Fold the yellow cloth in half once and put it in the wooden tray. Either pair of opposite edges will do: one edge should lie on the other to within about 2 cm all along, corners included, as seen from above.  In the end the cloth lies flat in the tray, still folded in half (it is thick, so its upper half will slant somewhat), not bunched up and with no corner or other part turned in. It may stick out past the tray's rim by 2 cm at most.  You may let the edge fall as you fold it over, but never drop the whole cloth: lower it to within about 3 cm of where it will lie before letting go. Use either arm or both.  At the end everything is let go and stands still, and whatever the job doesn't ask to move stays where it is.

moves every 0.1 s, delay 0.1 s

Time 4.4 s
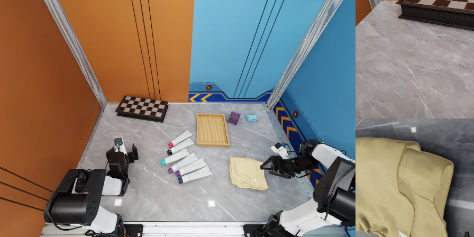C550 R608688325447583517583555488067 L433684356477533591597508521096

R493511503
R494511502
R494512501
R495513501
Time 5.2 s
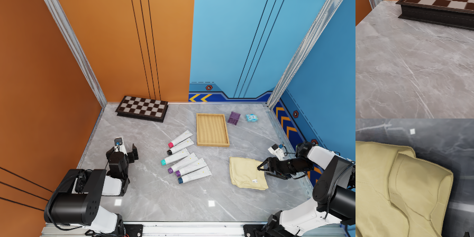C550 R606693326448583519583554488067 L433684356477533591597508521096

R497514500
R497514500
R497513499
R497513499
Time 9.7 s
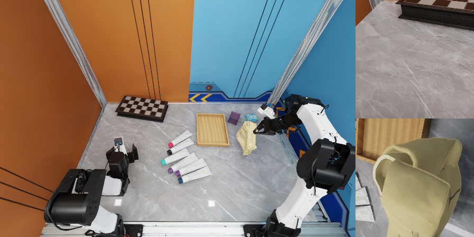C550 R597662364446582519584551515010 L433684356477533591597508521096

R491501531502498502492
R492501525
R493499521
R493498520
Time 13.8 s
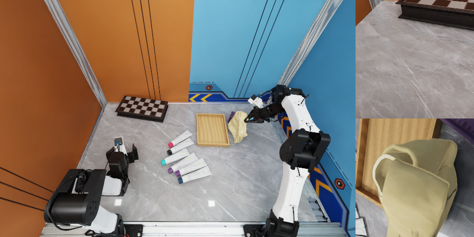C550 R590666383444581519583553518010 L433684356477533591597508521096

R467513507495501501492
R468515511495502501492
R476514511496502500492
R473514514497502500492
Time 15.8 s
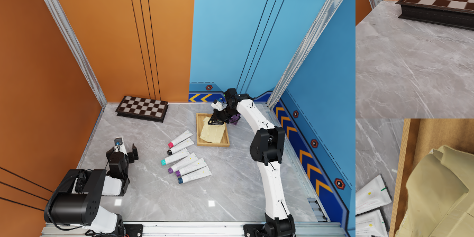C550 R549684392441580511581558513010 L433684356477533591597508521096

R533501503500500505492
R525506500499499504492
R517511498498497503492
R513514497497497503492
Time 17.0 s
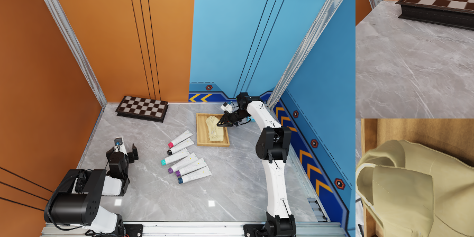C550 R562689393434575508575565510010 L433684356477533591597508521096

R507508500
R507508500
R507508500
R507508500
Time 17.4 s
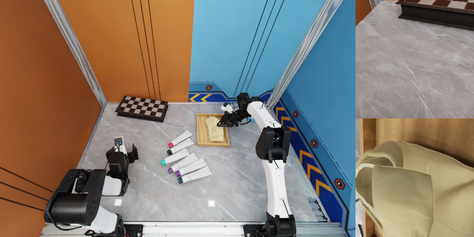C550 R562689393434575508575565510010 L433684356477533591597508521096

R507508500
R506507500
R504505499
R503504499
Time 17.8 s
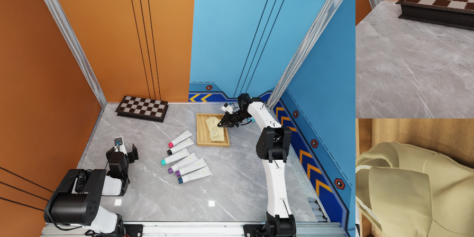C550 R563690393433574508575566511010 L433684356477533591597508521096

R502503499
R502503499
R502503499
R502503499
R502503499
R501503499
R501503499
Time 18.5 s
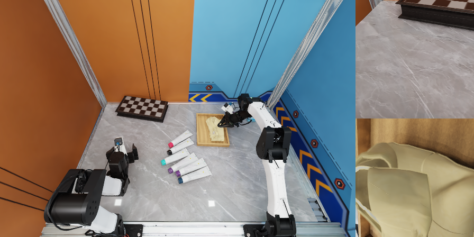C550 R563690393434575508575565511010 L433684356477533591597508521096

R501502499
hold
hold
hold
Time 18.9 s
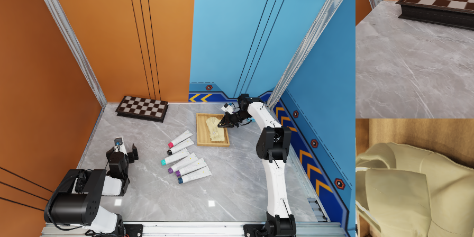C550 R563691393434575507575565510010 L433684356477533591597508521096

hold
hold
hold
hold
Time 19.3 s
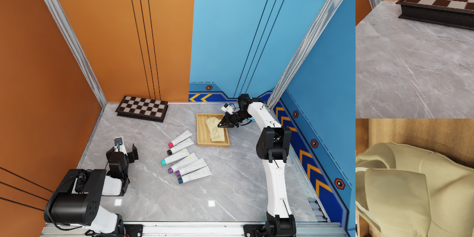C550 R563691393434575507575565510010 L433684356477533591597508521096

hold
hold
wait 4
R500499500500500500514
R500498500500500500509
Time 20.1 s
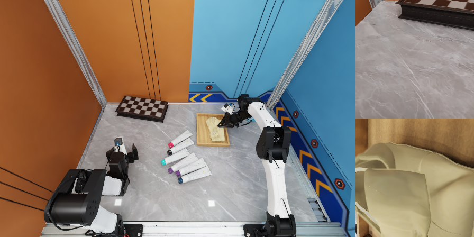C550 R564691393434575507575565510011 L433684356477533591597508521096

R500497500500500500514
R499496500500500500505
R500495500
R502494501
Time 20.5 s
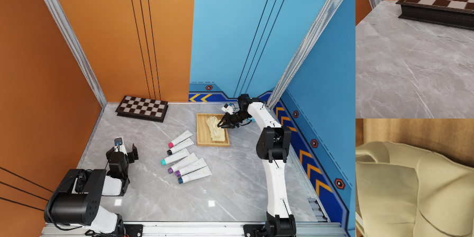C550 R564691392435576507576564510024 L433684356477533591597508521096

R510490500
R518485500
R522477499
R522469498503500500500
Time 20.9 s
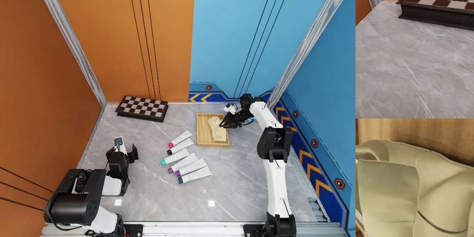C550 R570690392437577507577563508024 L433684356477533591597508521096

R514462494505501497500
R506457491506502493500
R499448488511505488508
R497437493517508484508
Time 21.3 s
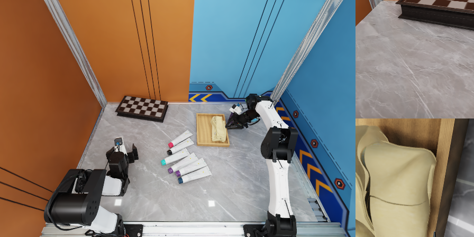C550 R577688388443582505582557502027 L433684356477533591597508521096

R493435495521509481508
R489438503524509480500
R490447503522510480507
R494453502520512480505
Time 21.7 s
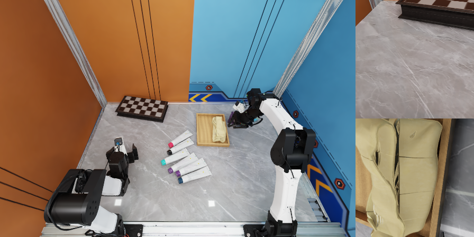C550 R576676382461591517592539502036 L433684356477533591597508521096

R496453500520513480506
R497450499520513480500
R496454503518510487500
R496461507515506494500
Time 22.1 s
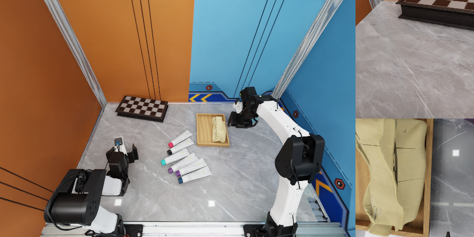C550 R575670378485595529599516497042 L433684356477533591597508521096

R498471509512504499500
R496477507509502502500
R494476507509501503500
R492475507509501504500
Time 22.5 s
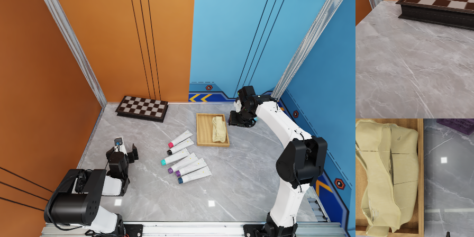C550 R576668378492594533599511494042 L433684356477533591597508521096

R493476506508500504500
R494480504507500503500
R494488503504499502500
R495495502
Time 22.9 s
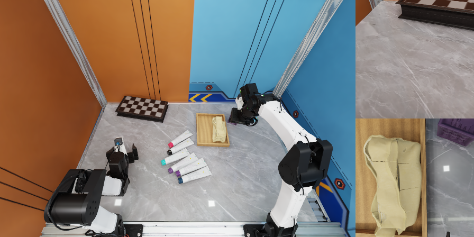C550 R576661380491591541599513493042 L433684356477533591597508521096

R495501501
R497502501
R498501501
R499502501
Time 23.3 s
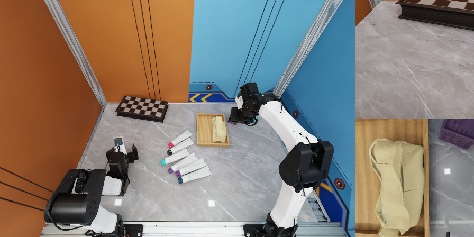C550 R575661380491591541599513494042 L433684356477533591597508521096

R499503500
R499505499
R500505499
R500505499
R500505499
R500505499
R500505499
R500504499
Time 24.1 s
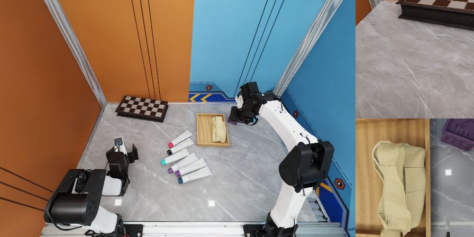C550 R575661380490591541599514494042 L433684356477533591597508521096

R500503499
hold
hold
hold
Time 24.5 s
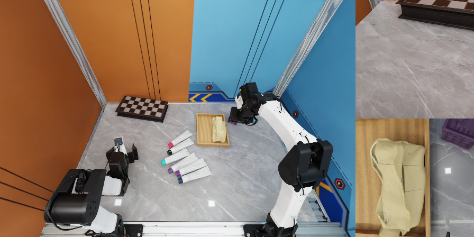C550 R575661380490591540599513494042 L433684356477533591597508521096

R496506505497498507500
R492511510493497514500
R490515515490496519500
R490517515489495521500
R491516511488495523500
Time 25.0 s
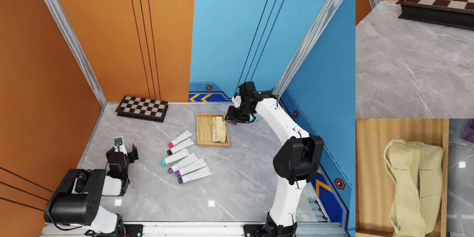C550 R571666385476591533596527496042 L433684356477533591597508521096

R488513509488494524500
R487514507489494522500
R488514504491494519500
R491512499493495514500
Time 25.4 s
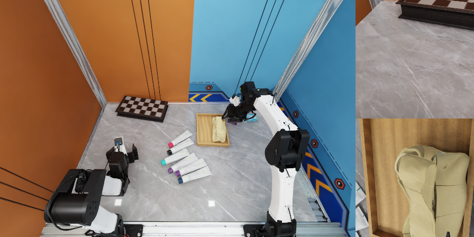C550 R568673390456587522589545495042 L433684356477533591597508521096

R493509497495496510500
R496506498498498507500
R499505500499499505500
R500507501500499504500
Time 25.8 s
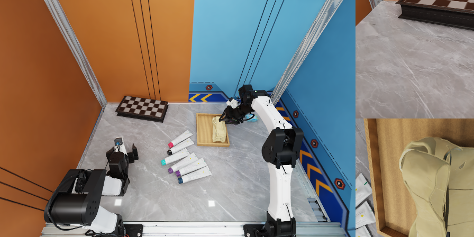C550 R565675389450585517586552496042 L433684356477533591597508521096

R500511500499499503500
R501514500499499503500
R501514500499499503500
R501512501
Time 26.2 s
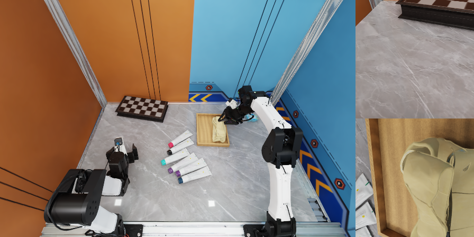C550 R564677389448584517585553496042 L433684356477533591597508521096

R501509501
R502507500
R502506499
R503506499
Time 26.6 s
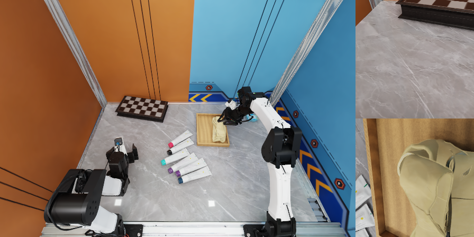C550 R564679390448584517584553496042 L433684356477533591597508521096

R503504499
R503503499
R503503500
R502503500
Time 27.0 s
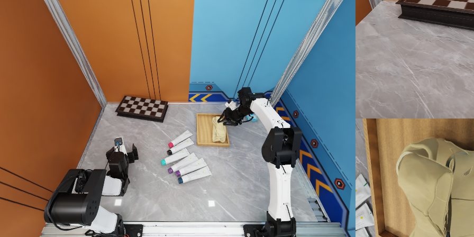C550 R564679390447583516584554496042 L433684356477533591597508521096

hold
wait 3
R500503500
R500506500
R500507499
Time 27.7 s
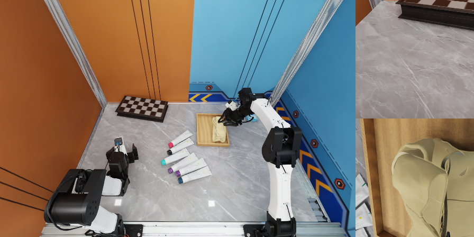C550 R565680390447583516584555496042 L433684356477533591597508521096

R500507500
R500506501
R500505501
R500506500
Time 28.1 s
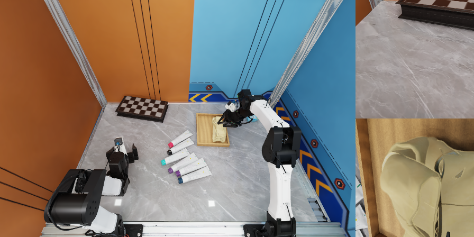C550 R565683389447583516584555496042 L433684356477533591597508521096

R500507500
R500505501
R500505501
R500505501
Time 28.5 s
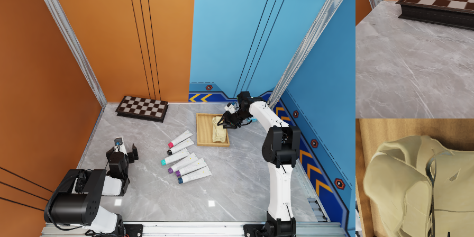C550 R565686389447583515584555496042 L433684356477533591597508521096

R500505501
R500505501
R500505501
R500506500
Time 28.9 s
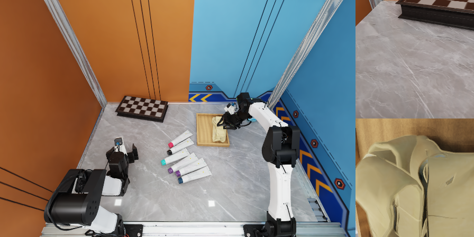C550 R564688389446583516583555496042 L433684356477533591597508521096

R501507500
R502509500
R502509499
R500500500500500500500
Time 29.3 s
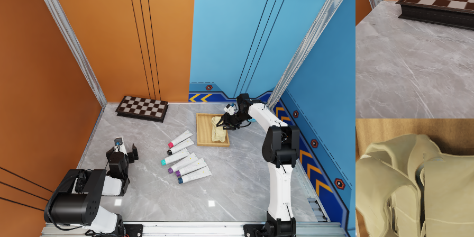C550 R564689390444582516582557497042 L433684356477533591597508521096

R500500500
hold
hold
R501503500500500499485
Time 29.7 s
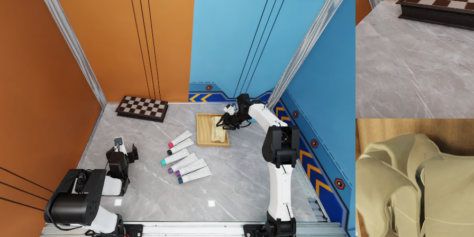C550 R564688390444581516582557497042 L433684356477533591597508521096

R501506500500500499485
R501509499500500498477
R503512499499501498485
R503514498499501498479
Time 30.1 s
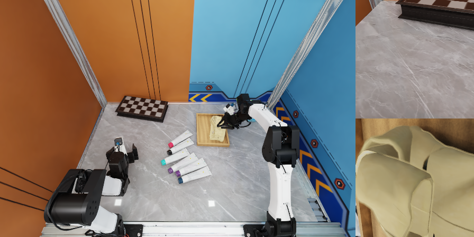C550 R563689390442580517581559498015 L433684356477533591597508521096

R503513499499501497485
R503509500500501497489
R503508500499501497489
R503508499499501497489
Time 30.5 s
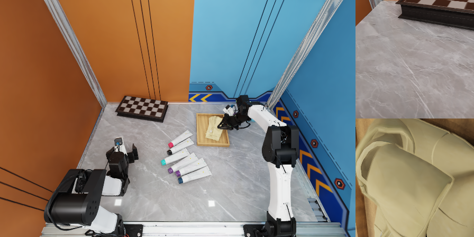C550 R563690390442580517581559498012 L433684356477533591597508521096

R503507499499501497490
R503507499499501497490
R503508498498501497490
R503507498498501497490
R503507498498501498490
R503506498
R502506498
R502506498
R502505498
R502505498
R502505498
R502505498
R502505499
R501504499
R502504499
R501504499
R501504499
R501503499
R495494501499497497490
R489485503499494496490
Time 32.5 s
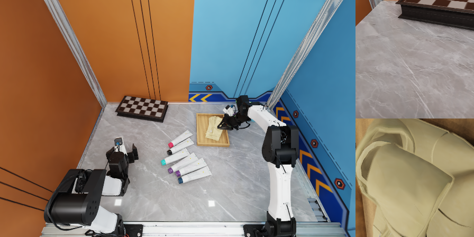C550 R563691390443580517581558498012 L433684356477533591597508521096

R482479505499491495490
R473474503500487496490
R462475500500484499490
R455476495501484502490
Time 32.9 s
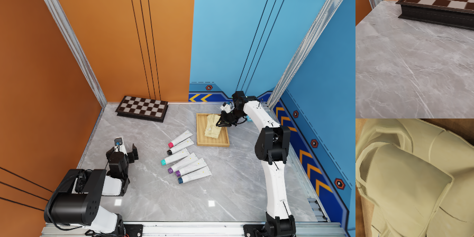C550 R559690395450586511586550503012 L433684356477533591597508521096

R464478490501487504490
R477477485500491505490
R488477488500494506490
R492477494502496506490
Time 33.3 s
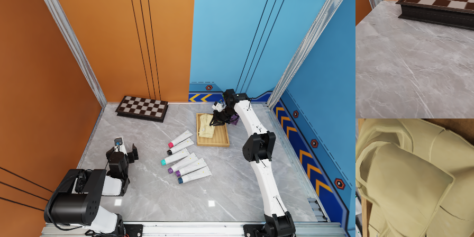C550 R552690394450586506587549509012 L433684356477533591597508521096

R491477498503497506490
R491477499504497507490
R491478501504497507490
R491481502504498506490
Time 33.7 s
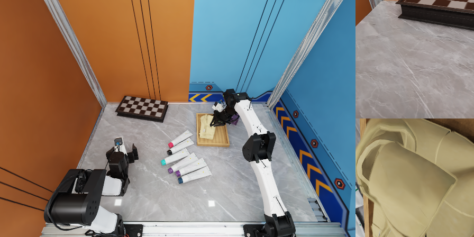C550 R552688392449586505586550510012 L433684356477533591597508521096

R493484502504498505490
R495488502503499504490
R496491502502499503490
R498493502
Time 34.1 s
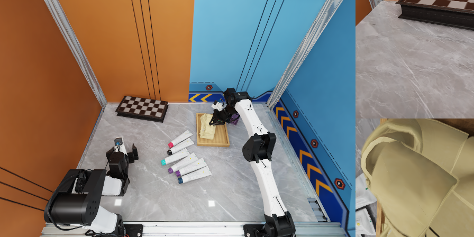C550 R550686392446584505584553512012 L433684356477533591597508521096

R499494502
R500495501
R501496501
R501497501
